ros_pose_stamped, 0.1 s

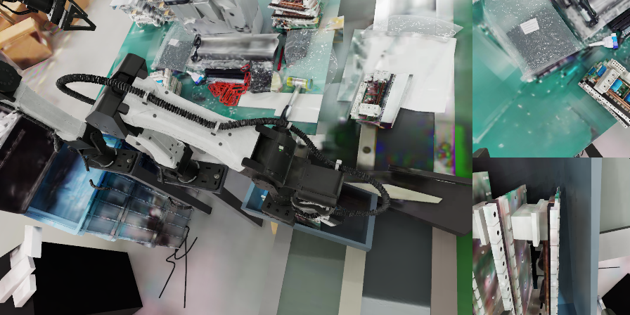R -47 -459 60, -8 2 -100, -98 18 9, 57. L 313 159 283, 29 -32 -90, -60 -80 9, 93. Camera -169 -576 668, 31 39 -87, 26 -91 -32
right_pose: {position: {x: -0.0474, y: -0.4594, z: 0.0596}, orientation: {x: 0.638, y: -0.769, z: -0.036, w: 0.025}}
right_gripper: {position: 0.0570}
left_pose: {position: {x: 0.3126, y: 0.1586, z: 0.2825}, orientation: {x: 0.928, y: -0.301, z: 0.191, w: 0.109}}
left_gripper: {position: 0.0935}

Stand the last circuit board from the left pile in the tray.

right_pose: {position: {x: -0.0383, y: -0.4500, z: 0.1151}, orientation: {x: 0.634, y: -0.772, z: -0.042, w: 0.033}}
right_gripper: {position: 0.0602}
left_pose: {position: {x: 0.3125, y: 0.1586, z: 0.2825}, orientation: {x: 0.928, y: -0.301, z: 0.190, w: 0.109}}
left_gripper: {position: 0.0940}
